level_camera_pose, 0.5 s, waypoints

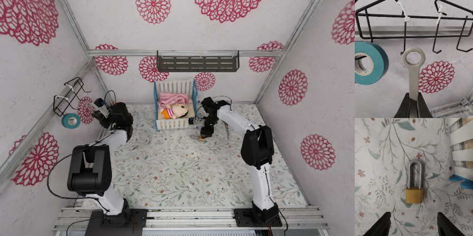R 148 721 481, -21 98 5, 18 -1 98, 65. L -420 525 464, -97 -1 24, 24 -1 97, 11. Camera 804, -1 77 64, 100 1 0
R537680370479598505518499598065 L395631366403499524524499597011

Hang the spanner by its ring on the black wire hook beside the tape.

R540684369484599502516500599065 L390634366401501516516502599000
